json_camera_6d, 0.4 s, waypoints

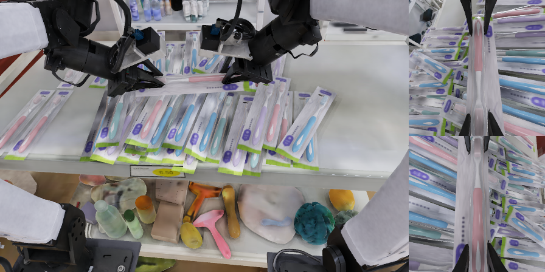R 46 -124 559, -58 28 77, -4 -95 31, 19. L -96 -116 559, 77 16 62, 6 95 -32, 17. Camera 417, -5 -69 -72
{"right": {"position": [0.046, -0.124, 0.559], "rotation": [-0.816, -0.145, -0.559, -0.045, -0.949, 0.311], "gripper": 0.019}, "left": {"position": [-0.096, -0.116, 0.559], "rotation": [0.639, -0.282, -0.716, 0.062, 0.946, -0.318], "gripper": 0.017}}

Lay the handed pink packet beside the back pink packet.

{"right": {"position": [0.046, -0.124, 0.559], "rotation": [-0.817, -0.144, -0.559, -0.045, -0.949, 0.311], "gripper": 0.034}, "left": {"position": [-0.096, -0.116, 0.559], "rotation": [0.639, -0.282, -0.716, 0.062, 0.946, -0.317], "gripper": 0.012}}
